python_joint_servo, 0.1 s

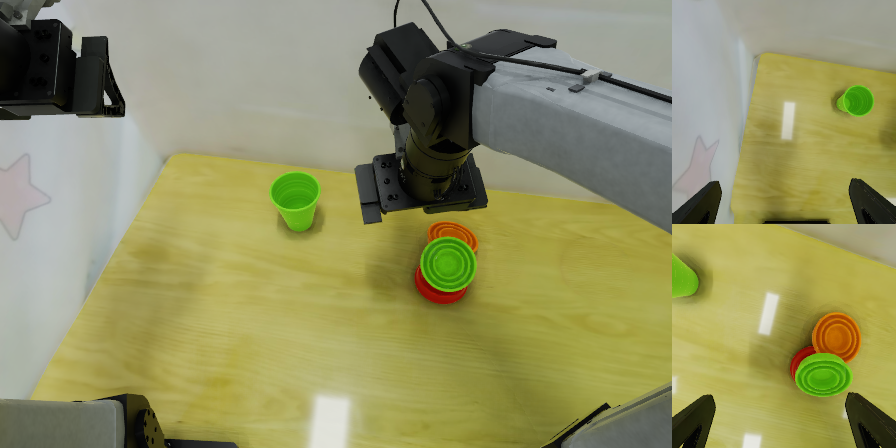R joints 32 90 74 -59 7 21, 292 -68 148, 27 3 -96, 18 -98 2, 92. L joints 14 78 99 -85 7 10, 275 277 316, 45 -1 -89, 3 -100 3, 92. Camera -48 0 594, 57 5 -82, 5 -100 -2
right.servo_j([0.561, 1.574, 1.285, -1.030, 0.114, 0.365])
right.gripper.move(0.092)
left.servo_j([0.243, 1.357, 1.724, -1.480, 0.119, 0.177])
left.gripper.move(0.092)

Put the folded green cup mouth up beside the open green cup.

right.servo_j([0.452, 1.434, 0.960, -0.850, 0.141, 0.421])
